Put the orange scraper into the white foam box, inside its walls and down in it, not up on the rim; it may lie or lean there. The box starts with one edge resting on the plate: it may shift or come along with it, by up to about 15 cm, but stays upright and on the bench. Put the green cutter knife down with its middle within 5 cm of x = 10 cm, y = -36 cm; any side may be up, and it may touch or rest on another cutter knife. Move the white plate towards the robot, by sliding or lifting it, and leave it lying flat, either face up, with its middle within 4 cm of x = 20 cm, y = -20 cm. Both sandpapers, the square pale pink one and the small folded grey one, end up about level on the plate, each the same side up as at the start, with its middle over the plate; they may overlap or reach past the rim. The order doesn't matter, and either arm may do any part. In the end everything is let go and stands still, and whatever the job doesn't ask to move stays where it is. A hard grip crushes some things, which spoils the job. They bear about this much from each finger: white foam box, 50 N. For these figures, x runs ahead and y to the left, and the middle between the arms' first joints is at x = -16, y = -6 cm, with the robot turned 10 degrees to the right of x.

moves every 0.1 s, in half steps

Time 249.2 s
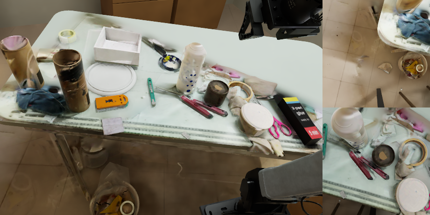C549 R560561359488587547598502522092 L395561318491588547597499522092

R487508505498500500494
R473514508496500499494
R453530516494502499485
R441540523494504499488
R444542522492508498495
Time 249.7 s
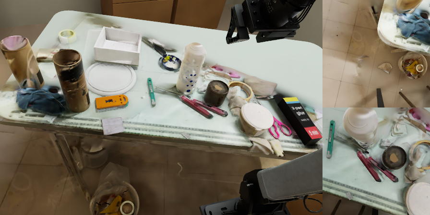C549 R552566361487589543597502526076 L395561318491588547597499522092

R448546519490510498492
R448548521490510498492
R444552520488510497500
R444558520488510497494
R444560520486510497494
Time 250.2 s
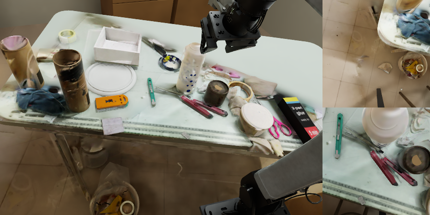C549 R539578365489593534597502525065 L395561318491588547597499522092

R446560520487510495500
R465540517493508496500
R465540517491508496494
R461544520487506495494
R445556524482504496500
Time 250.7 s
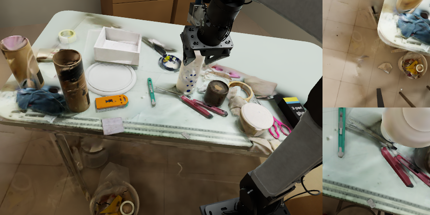C549 R531590367494597522597501524058 L395561318491588547597499522092

R460530524492506498500
R457522525494506501494
R452522532494504501494
R441542534486504499500
R456532521488502499500
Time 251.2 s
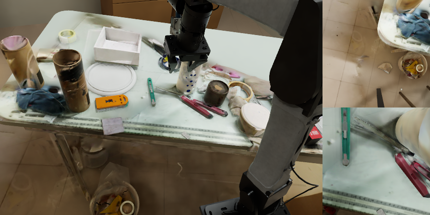C549 R523601371498599511597499523053 L395561318491588547597499522092

R457532519491504502500
R451532524493504503500
R443546526491502502500
R455536516491502502500
R460532515495502503495
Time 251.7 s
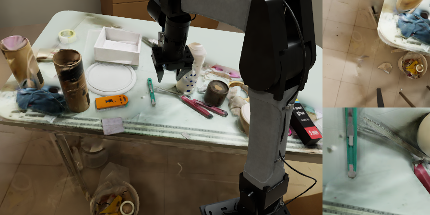C549 R517612373501600501597498523051 L395561318491588547597499522092

R458522521501504504495
R456524521
R461526520501502504500
R465520517
R469510520503502507500
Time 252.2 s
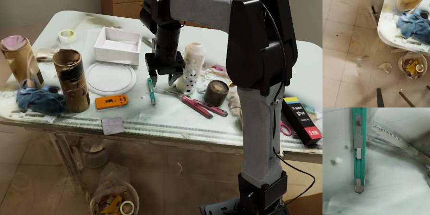C549 R514619375502600499597498522048 L395561318491588547597499522092

R469506518503502507500
R470504516505502505500
R470506516505502505500
R470508514505502505500
R472510514503502505500
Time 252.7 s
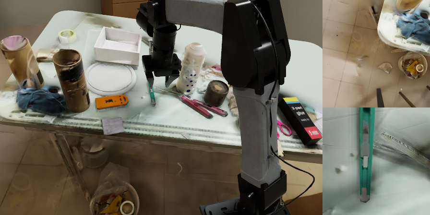C549 R511621376502600499597499522048 L395561318491588547597499522092

R475506513
R476500513503502505500
R476494513505502505500
R478490514505502505500
R479492512505502505500
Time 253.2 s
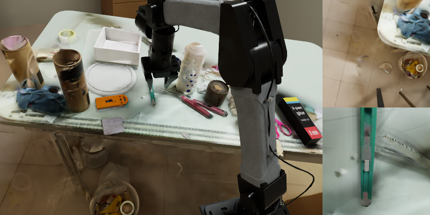C549 R511623376502600498598498522048 L395561318491588547597499522092

R479492512505500505500
R484496509
R490498506
R495500503
hold
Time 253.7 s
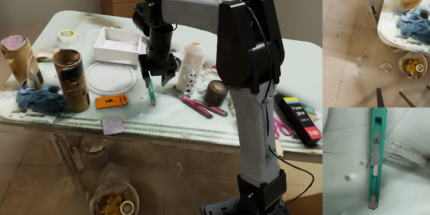C549 R508622377500600500598500522048 L395561318491588547597499522092

hold
R498510502
R497522503
R500538502
R503550497
R507544487495500497500
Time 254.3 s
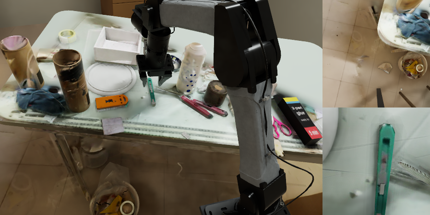C549 R506625381497600504598502522048 L395561318491588546597499522092

R512546482491500494500
R512544482493500494500
R512544484493500496500
R513542480491500494500
R513538480493500494500
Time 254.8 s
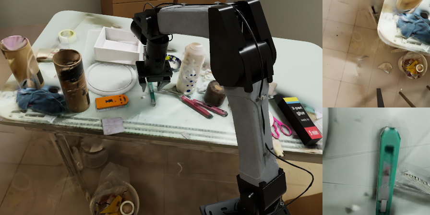C549 R506631381498600503598502522048 L395561318491588546597499522092

R512536482493500494500
R515530481493500494500
R515530481493500494500
R515532481493500496500
R515528481493500496500
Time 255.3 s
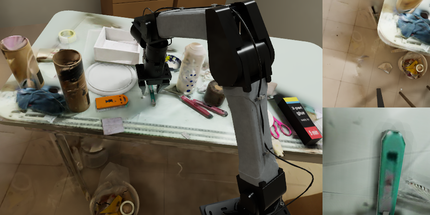C549 R506634381498600503598502522048 L395561318491588546597499522092

R515524481493500494500
R514520483493500494500
R514518483493500494500
R514518483493500494500
R512516484495500495500
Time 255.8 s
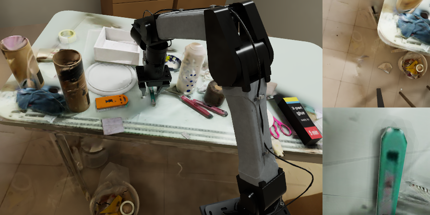C549 R506636380498600502598501522048 L395561318491588546597499522092

R511514486495500497500
R509508490
R506506491
R506506491
R506506493498500498477
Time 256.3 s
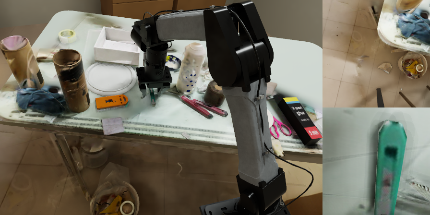C549 R507636380499600501598501522042 L395561318491588546597499522092

R508506494497500497477
R506506493496500499483
R506506493498500500493
R506506493498500498493
R506506493498500498495
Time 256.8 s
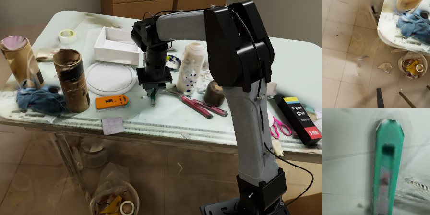C549 R507636379499600502598501521017 L395561318491588546597499522092

R505506495497500497493
R505506495496500499495
R503506495498500500493
R503506497498498500494
R505506495497500497495
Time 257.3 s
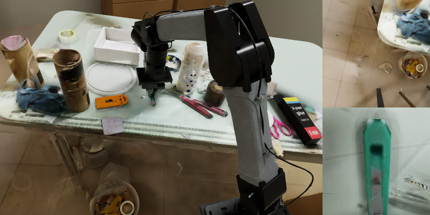C549 R507636379499600501598501521013 L395561318491588546597499522092

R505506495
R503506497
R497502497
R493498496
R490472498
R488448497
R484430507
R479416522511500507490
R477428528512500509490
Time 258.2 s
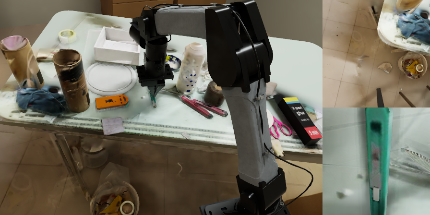C549 R508631376503600495598498522003 L395561318491588546597499522092

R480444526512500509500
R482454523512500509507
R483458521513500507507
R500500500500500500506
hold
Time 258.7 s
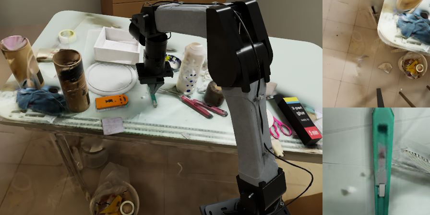C549 R507630376503600496598498522003 L395561318491588546597499522092

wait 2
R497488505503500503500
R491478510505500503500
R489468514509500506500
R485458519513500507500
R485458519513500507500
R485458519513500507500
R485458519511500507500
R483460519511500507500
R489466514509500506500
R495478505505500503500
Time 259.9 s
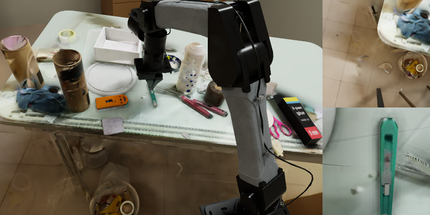C549 R505626378500600499598500522003 L395561318491588546597499522092

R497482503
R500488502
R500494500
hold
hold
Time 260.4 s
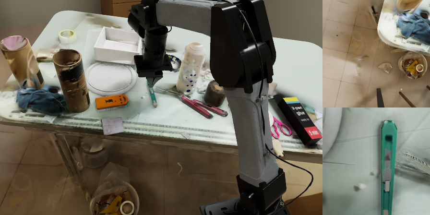C549 R505624379499600500598501522003 L395561318491588546597499522092

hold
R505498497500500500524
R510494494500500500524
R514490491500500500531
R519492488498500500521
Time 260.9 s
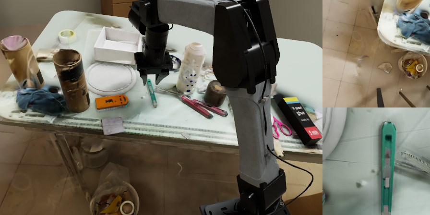C549 R505621379498600503598502522042 L395561318491588546597499522092

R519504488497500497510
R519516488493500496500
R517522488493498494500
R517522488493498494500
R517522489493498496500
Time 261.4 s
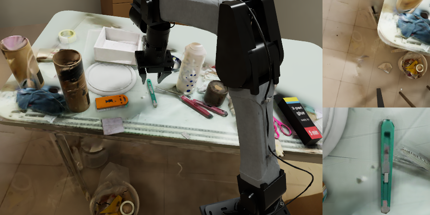C549 R505620378498600503598502522047 L395561318491588546597499522092

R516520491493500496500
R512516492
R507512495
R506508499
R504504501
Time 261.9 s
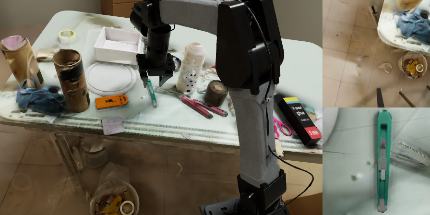C549 R507622377499600501597501522047 L395561318491588546597499522092

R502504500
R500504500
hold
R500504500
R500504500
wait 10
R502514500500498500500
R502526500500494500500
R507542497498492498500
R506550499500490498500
